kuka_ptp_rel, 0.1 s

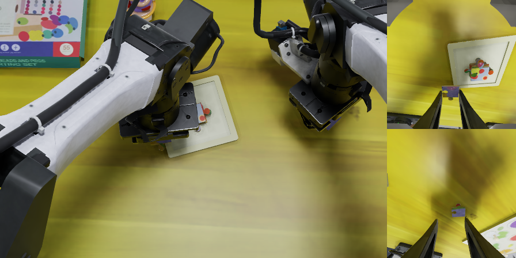R joints 12 101 66 -58 1 -28, 288 -172 39, -5 -1 -100, 63 -78 -2, 45. L joints -33 103 70 -59 0 -41, 255 60 47, -3 2 -100, 14 -99 -2, 28. Camera 1 0 853, 31 1 -95, 0 -100 -2

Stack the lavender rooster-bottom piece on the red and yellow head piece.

R: PTP_REL {A1 -0.51, A2 -0.17, A3 -0.44, A4 0.43, A5 0.02, A6 -1.04}
R: GRIP(46.4)
L: PTP_REL {A1 -0.29, A2 1.55, A3 2.13, A4 -0.77, A5 -0.03, A6 -1.02}
L: GRIP(22.6)
